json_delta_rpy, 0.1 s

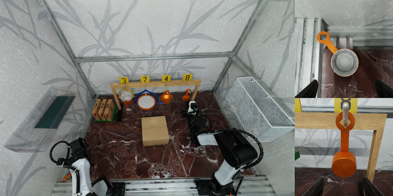R 455 -212 200, 99 3 12, 3 -100 1, 59. L 113 472 73, -2 51 -86, 100 3 0, 90. Camera -54 50 869, 65 1 -76, -2 -100 -3

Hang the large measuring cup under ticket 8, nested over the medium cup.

{"right": {"grip": 0.66}}
